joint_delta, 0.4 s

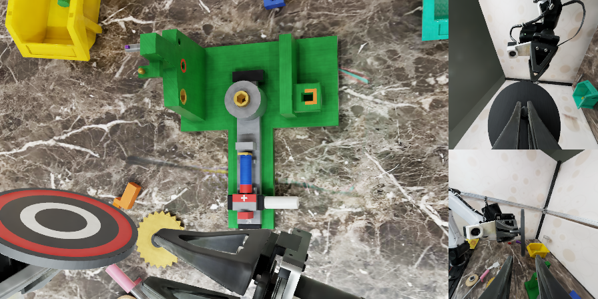R joints 30 61 42 30 -41 -5, 239 -37 355, 31 94 14, 92 -33 21, 35. L joints -22 72 37 65 56 69, 244 57 359, 14 -95 28, 13 -26 -96, 11. Camera 299 -189 692, 7 32 -95, 3 -95 -32

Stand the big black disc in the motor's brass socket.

R535537532496529488501 L500500500498500500489
